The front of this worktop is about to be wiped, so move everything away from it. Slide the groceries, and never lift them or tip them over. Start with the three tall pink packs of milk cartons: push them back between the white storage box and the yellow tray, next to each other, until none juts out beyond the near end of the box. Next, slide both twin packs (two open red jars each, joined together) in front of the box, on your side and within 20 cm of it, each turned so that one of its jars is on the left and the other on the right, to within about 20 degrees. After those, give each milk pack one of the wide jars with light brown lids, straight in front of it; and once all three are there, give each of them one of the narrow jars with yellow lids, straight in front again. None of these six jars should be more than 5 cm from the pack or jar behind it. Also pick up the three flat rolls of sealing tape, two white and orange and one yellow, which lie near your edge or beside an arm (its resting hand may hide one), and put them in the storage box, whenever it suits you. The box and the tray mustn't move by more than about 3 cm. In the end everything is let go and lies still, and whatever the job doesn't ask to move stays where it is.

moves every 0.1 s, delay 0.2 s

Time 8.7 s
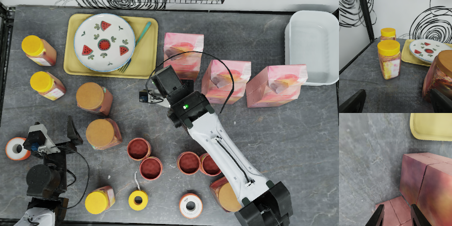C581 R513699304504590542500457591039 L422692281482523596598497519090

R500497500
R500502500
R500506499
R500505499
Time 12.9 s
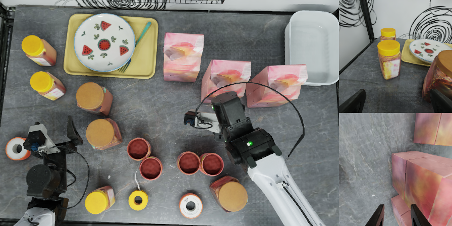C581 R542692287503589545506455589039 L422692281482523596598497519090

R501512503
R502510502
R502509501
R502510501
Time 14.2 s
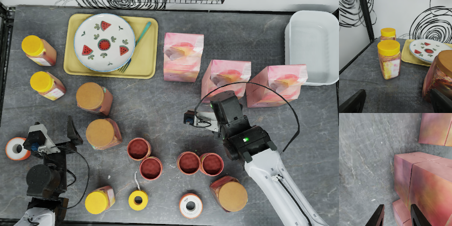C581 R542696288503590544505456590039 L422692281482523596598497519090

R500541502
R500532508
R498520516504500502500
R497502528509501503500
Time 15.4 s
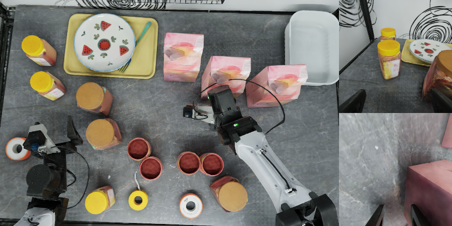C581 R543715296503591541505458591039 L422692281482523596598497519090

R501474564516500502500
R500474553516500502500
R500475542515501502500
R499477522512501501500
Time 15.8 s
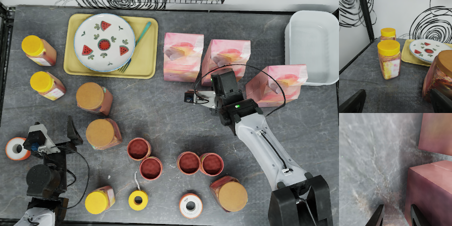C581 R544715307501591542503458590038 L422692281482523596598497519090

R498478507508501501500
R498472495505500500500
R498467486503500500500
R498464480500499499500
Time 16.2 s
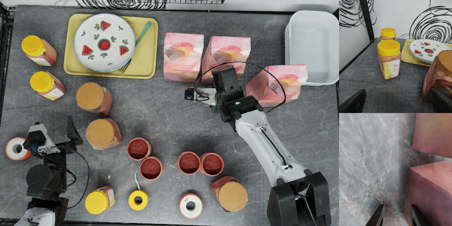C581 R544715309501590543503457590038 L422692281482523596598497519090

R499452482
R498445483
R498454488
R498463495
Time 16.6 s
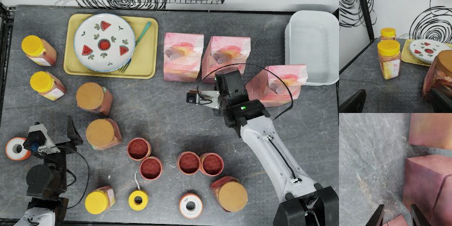C581 R545707305501591542502457590038 L422692281482523596598497519090

R498476496
R498484496
R498484498
R497483500503501500500
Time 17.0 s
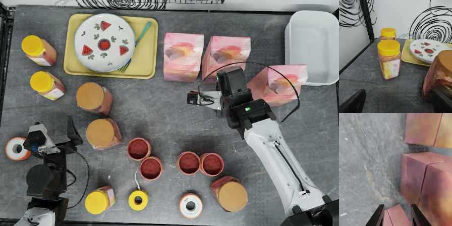C581 R545701303501591541502459591038 L422692281482523596598497519090

R497483501504501500500
R498484503504501501500
R499489503503501501500
R500496502
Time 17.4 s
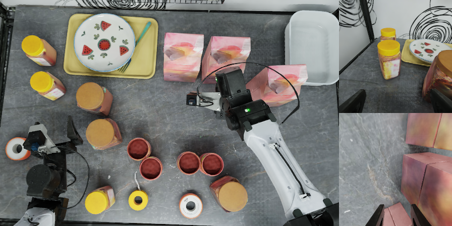C581 R544699302501591542501458591038 L422692281482523596598497519090

R501502500
R501504500
R501504500
R501503500
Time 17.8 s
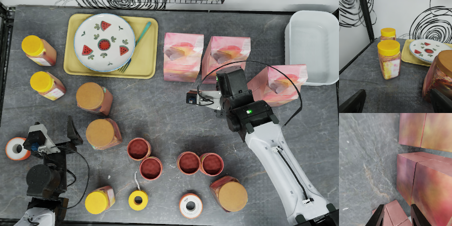C581 R544696303501590544503456590038 L422692281482523596598497519090

R501503500
R501503500
R501503500
R501503500
R500503499
R500503500
R500503500
R501503500
R500503500
R500503499
R500503499
R505500489
R509497478
R515493465
R517482462
R516476466505498501500
R517479468505498501500
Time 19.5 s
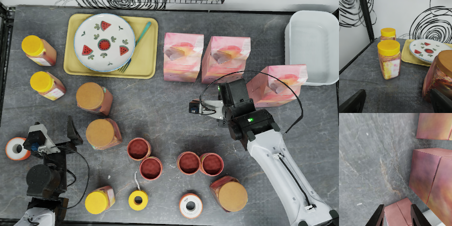C581 R547699294503592540502460592038 L422692281482523596598497519090

R520486467503498501500
R522491466
R524491467
R524491467501497501500
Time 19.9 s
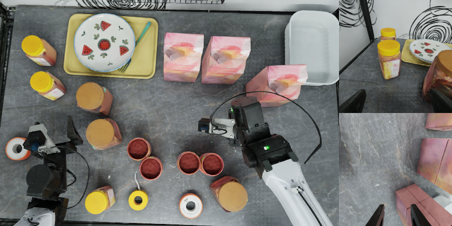C581 R553694282502590543502457590038 L422692281482523596598497519090

R524491468501496502500
R528494471501496502500
R531496473500495501500
R531498476499495501500
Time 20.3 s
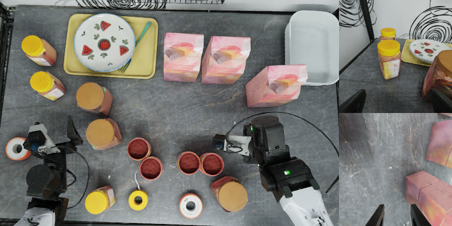C581 R562692272503590544502456590038 L422692281482523596598497519090

R530501491499493501500
R529503506498492501500
R525505514498492501500
R515505525499492502500
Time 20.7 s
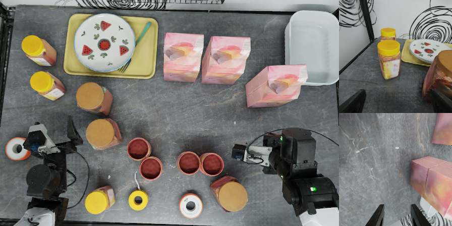C581 R574691266503589545502455589038 L422692281482523596598497519090

R505499533502492502500
R500496535504493502500
R499496531504495502500
R500496524503496502500
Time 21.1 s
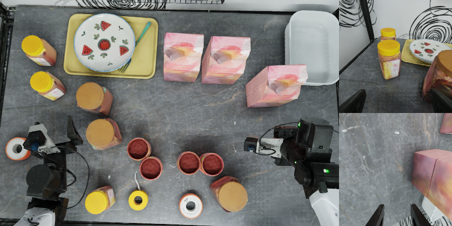C581 R581695272502591541499459591038 L422692281482523596598497519090

R499497520503497502500
R498497517503497502500
R497497515502497502500
R497497515502497502500
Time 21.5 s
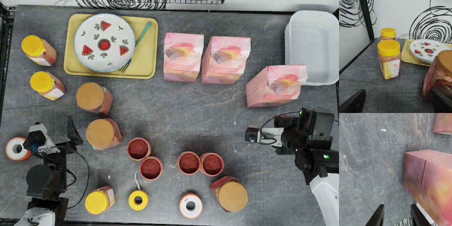C581 R582696279501591542497458591038 L422692281482523596598497519090

R497497515502498502500
R497497514502498502500
R497497512502498502500
R497496509502498502500
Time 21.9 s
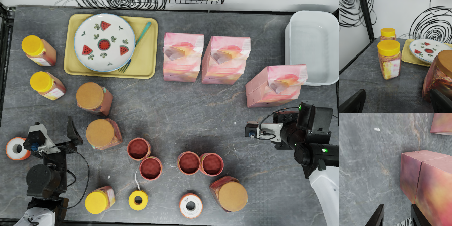C581 R582697282500591543497458590038 L422692281482523596598497519090

R497495507502498502500
R497495506501498502500
R497495505501498502500
R497495505501498502500
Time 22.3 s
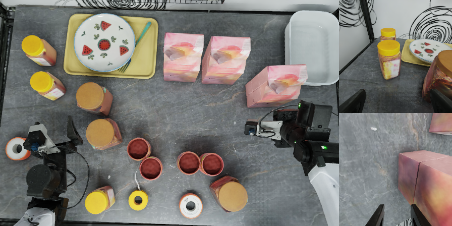C581 R582697283500590543497457590038 L422692281482523596598497519090

R498497502
hold
hold
hold
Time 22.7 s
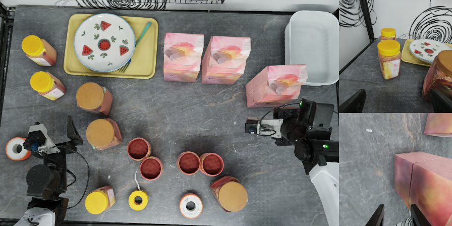C581 R582696285499590544496456590038 L422692281482523596598497519090

hold
hold
hold
R502511504
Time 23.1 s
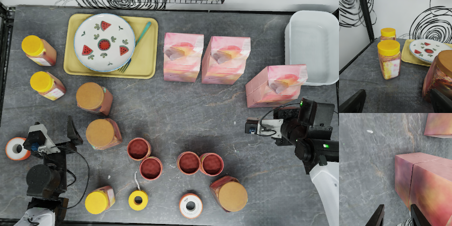C581 R582696285498590544496456590038 L422692281482523596598497519090

R503521508500498500500
R502533507
R501540504
R499536504
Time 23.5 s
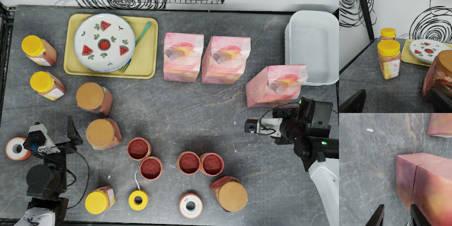C581 R582700286498590543495457590038 L422692281482523596598497519090

R498530509
R498511520508500500500
R497498526512499500500
R497488530515499500500
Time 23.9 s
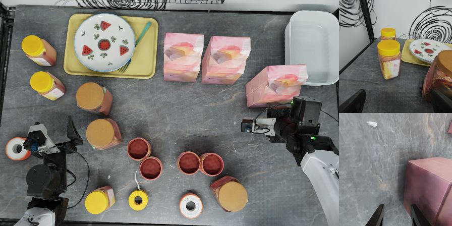C581 R583710287497591542494458591038 L422692281482523596598497519090

R496484534517499500500
R495485542516494500500
R494486550516489500500
R491485559515487500500
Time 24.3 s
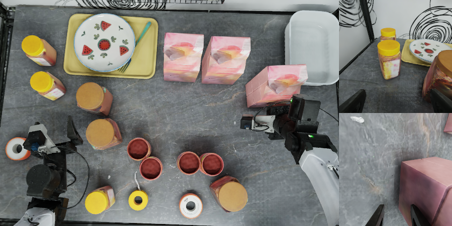C581 R583711290497590544494455589038 L422692281482523596598497519090

R487482564517488501500
R483479564517494501500
R479477561517500502500
R477477558517507502500
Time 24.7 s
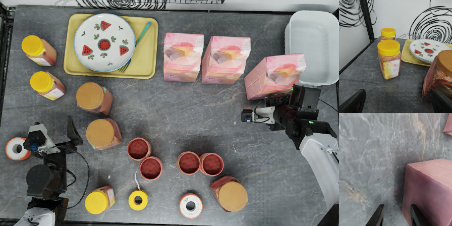C581 R583713297494590543488457589038 L422692281482523596598497519090

R476477557517514502500
R480477551516515502500
R485477547516515502500
R490477541516510502500
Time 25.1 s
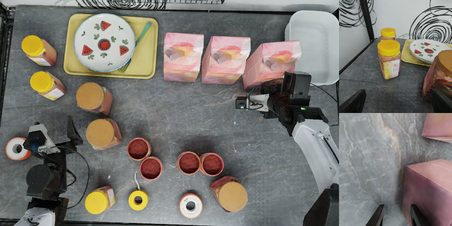C581 R579714306497590544493456590038 L422692281482523596598497519090

R494477535516507501500
R495480519512504500500
R496482505508503500500
R496478492504502499500
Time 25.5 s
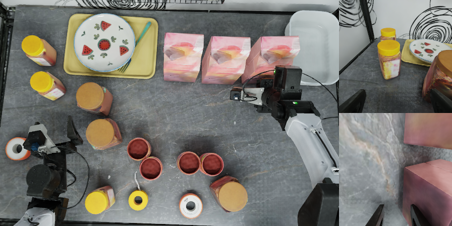C581 R577714309500590544501456590038 L422692281482523596598497519090

R496475481501502499500
R496473475498501499500
R498463476
R499455478498502499500
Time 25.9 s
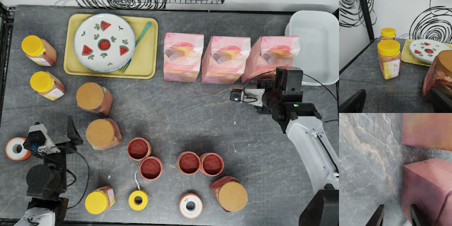C581 R577710307500589545502455589038 L422692281482523596598497519090

R499465484
R498473491
R498485495
R498493495
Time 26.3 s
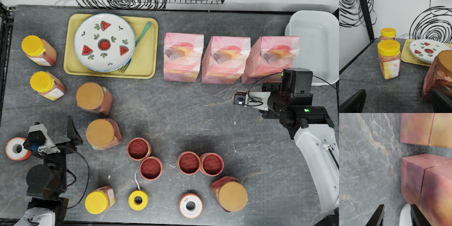C581 R577701303500590543502457590038 L422692281482523596598497519090

R498493497
R498492499
R498492499
R500492500
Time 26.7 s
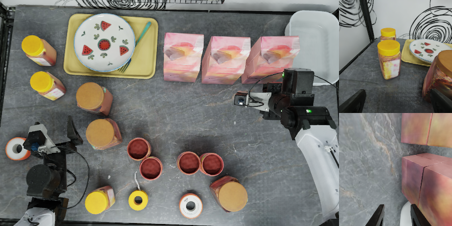C581 R576699302500591542503458591038 L422692281482523596598497519090

R501495500
hold
R501502499
R500502499
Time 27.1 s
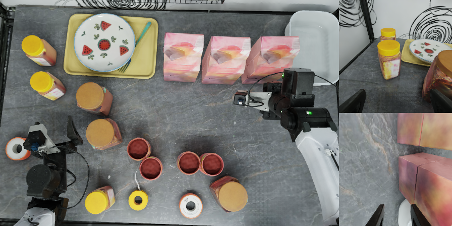C581 R576697302501590544503456590038 L422692281482523596598497519090

R500502499
R500502499
R500502499
R500502499
R500502499
R500502499
R500502499
R500502499
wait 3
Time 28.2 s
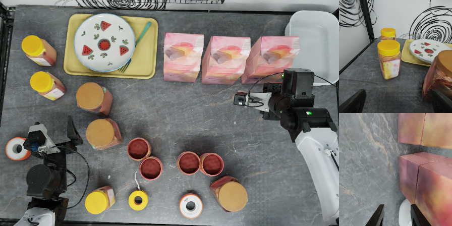C581 R576697301502590544503456590038 L422692281482523596598497519090

hold
R493493493497500500500
R486485485494500501500
R478480476492500501514
R473473472493501501514
R473472469493502501507
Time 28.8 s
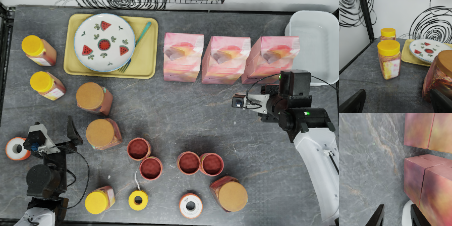C581 R574697299501592540503460592042 L422692281482523596598497519090

R474475467492502501508
R476479466491503501508
R476482465491504501505
R475483464491504501509
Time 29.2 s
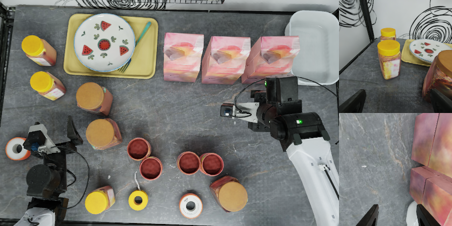C581 R565691291499594535502465594055 L422692281482523596598497519090

R474483464491504501508
R475483465492504501500
R475484465492504501508
R475485464492504501508
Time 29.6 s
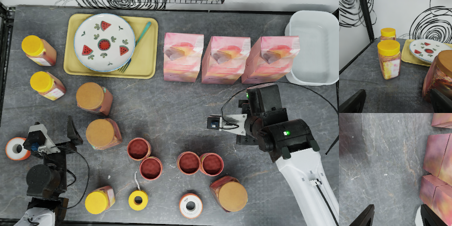C581 R553686280497597526503474597067 L422692281482523596598497519090

R475486464491504501505
R473489464491504501507
R472491464491504501507
R472493463490504501500
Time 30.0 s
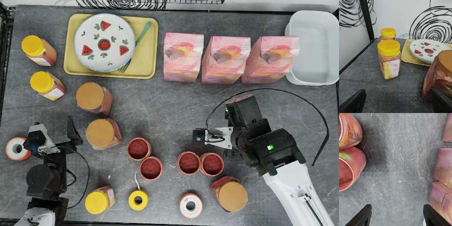C581 R544683270497598519504481598076 L422692281482523596598497519090

R474497465490504502500
R477500469491504503500
R480502474492504503500
R484504477492504502500
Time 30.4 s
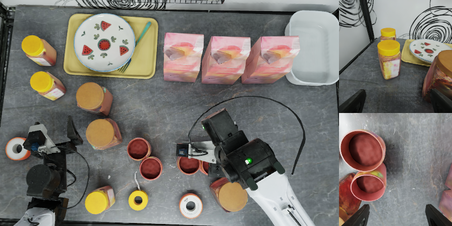C581 R534683260496599511504489599080 L422692281482523596598497519090

R488505479492503501500
R493509483492502500500
R496512486493502500500
R497514489493502500500
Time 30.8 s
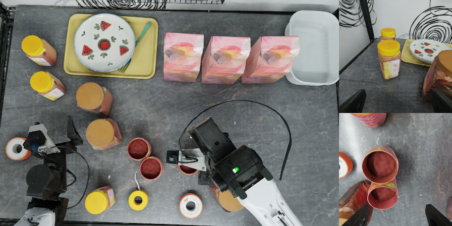C581 R529683255494600507506493600080 L422692281482523596598497519090

R496513491494501500500
R495512493495501500500
R494513493495500500500
R495514493495500500500
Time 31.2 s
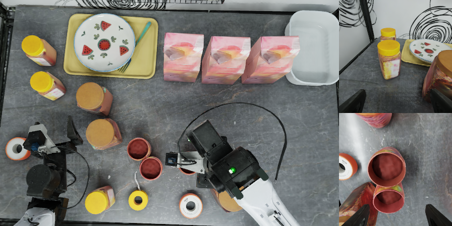C581 R528686253494600504508496600080 L422692281482523596598497519090

R496512495495500500500
R497510496495500500500
R497508497496500500500
R498507496496500499500
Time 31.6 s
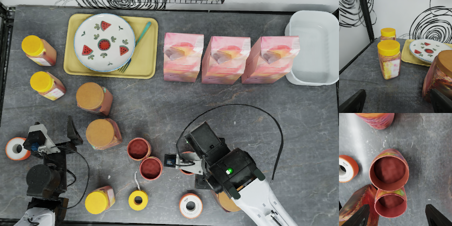C581 R527687252493600503508497600080 L422692281482523596598497519090

R499507496496500499500
R499508496496500499500
R499507496496500499500
R499504496497500499500
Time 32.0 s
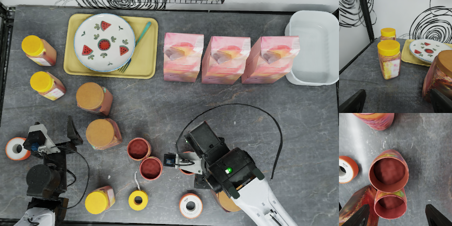C581 R527688252493600503508498600080 L422692281482523596598497519090

R500501497
R501500498
hold
hold
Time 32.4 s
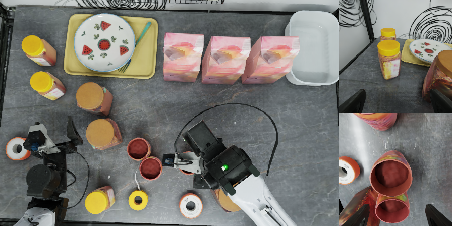C581 R526690251494600500508500600080 L422692281482523596598497519090

hold
hold
hold
hold
